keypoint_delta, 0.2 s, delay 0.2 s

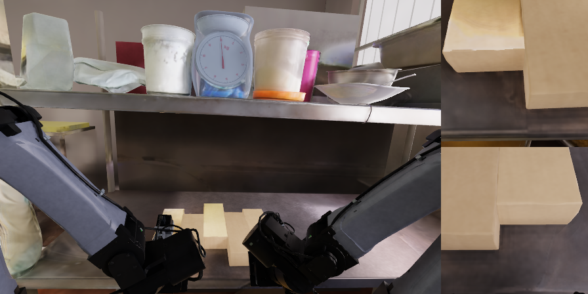R 136 391 453, -4 61 79, 100 -1 5, 76. L -118 391 431, -2 60 80, 100 0 3, 75. Camera 441, 1 20 98, 100 -4 0

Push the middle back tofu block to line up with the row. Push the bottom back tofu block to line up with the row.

R495523542493499499502502501 L503521543503496503494498501
